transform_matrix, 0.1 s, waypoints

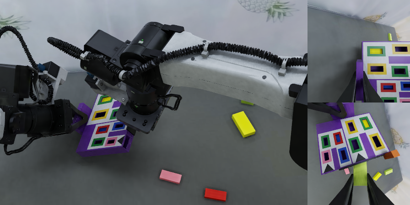R 265 18 138, 28 -2 -96, 82 -51 25, 28. L 320 156 56, 39 -64 -66, -28 -77 58, 12. Camera -183 35 808, 58 -4 -81, -7 -100 0
right matrix: 0.491 0.825 0.281 0.265 0.862 -0.507 -0.020 0.018 0.126 0.252 -0.960 0.138; gripper: 0.028
left matrix: 0.875 -0.283 0.392 0.320 0.039 -0.768 -0.640 0.156 0.482 0.575 -0.661 0.056; gripper: 0.012

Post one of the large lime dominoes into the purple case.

right matrix: 0.376 0.917 0.135 0.264 0.924 -0.383 0.024 0.020 0.074 0.116 -0.991 0.131; gripper: 0.000
left matrix: 0.875 -0.283 0.392 0.321 0.039 -0.768 -0.640 0.154 0.482 0.575 -0.661 0.058; gripper: 0.000
